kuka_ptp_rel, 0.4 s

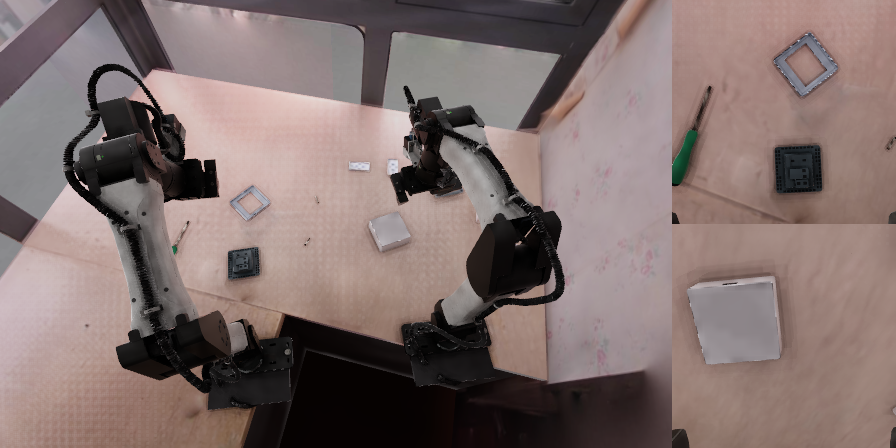R joints 6 90 85 -81 0 -2, 285 -197 180, 7 2 -100, 15 -99 -1, 94. L joints 14 77 99 -84 7 12, 277 277 310, 48 -1 -88, 0 -100 1, 94. Camera -142 23 865, 48 -3 -88, -10 -99 -2

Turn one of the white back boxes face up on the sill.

R: PTP_REL {A1 6.90, A2 17.79, A3 2.18, A4 0.98, A5 -2.02, A6 1.55}
